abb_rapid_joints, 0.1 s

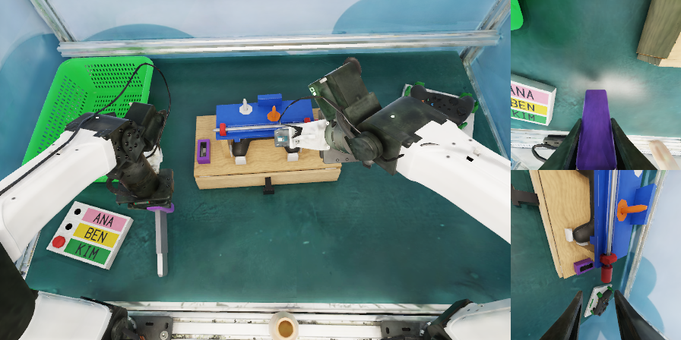R joints 35 92 77 -42 17 -65, 364 -108 186, 61 6 -79, 79 6 61, 41. L joints -14 90 64 -67 1 -19, 247 245 89, -5 0 -100, 11 -99 -1, 36. Camera 2 6 708, 47 5 -88, 2 -100 -5
T_ROB_R: MoveAbsJ [35.4,91.9,77.2,-41.8,17.4,-64.6], vmax, fine, tool0;
T_ROB_R: g_MoveTo 41.2;
T_ROB_L: MoveAbsJ [-13.5,90.3,63.9,-66.6,0.6,-19.3], vmax, fine, tool0;
T_ROB_L: g_MoveTo 36.0;

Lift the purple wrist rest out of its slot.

T_ROB_R: MoveAbsJ [35.6,92.3,77.8,-40.7,19.4,-64.5], vmax, fine, tool0;
T_ROB_R: g_MoveTo 40.0;
T_ROB_L: MoveAbsJ [-13.1,90.9,61.3,-65.7,2.0,-18.7], vmax, fine, tool0;
T_ROB_L: g_MoveTo 31.3;
